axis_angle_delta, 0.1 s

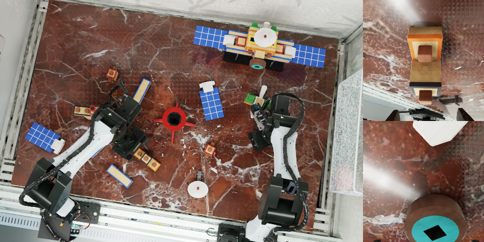R 335 -316 36, -4 1 -100, 53 -85 -3, 74. L 222 91 82, -30 -42 -86, 87 -50 -5, 46. Camera 126 -62 1361, 17 3 -98, 15 -99 0

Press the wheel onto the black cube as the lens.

right position: 0.9 -0.1 -1.7; rotation: -0.20 -0.98 0.00 2.2; gripper: 7.4
left position: 0.0 0.0 0.0; rotation: 0.99 -0.01 -0.10 0.1; gripper: 4.8
